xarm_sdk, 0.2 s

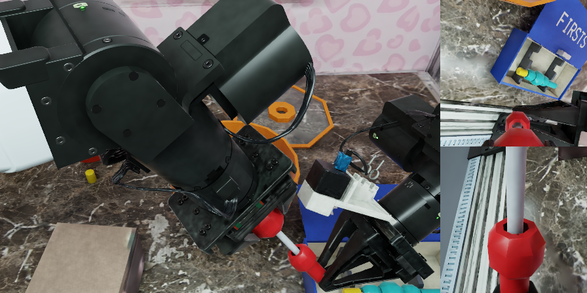R 139 -116 146, -31 74 -59, 91 6 -40, 15. L 164 -38 224, 17 -46 -87, 45 -75 49, 35. Camera -56 19 543, 71 -4 -70, -6 -100 0
right.set_servo_cartesian([138.9, -115.5, 146.2, -145.7, -44.3, 68.2])
right.set_gripper_position(136)
left.set_servo_cartesian([163.9, -38.2, 224.2, 150.8, 4.6, 28.8])
left.set_gripper_position(305)

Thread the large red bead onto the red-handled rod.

right.set_gripper_position(0)
left.set_servo_cartesian([164.0, -38.3, 224.2, 150.8, 4.6, 28.8])
left.set_gripper_position(227)
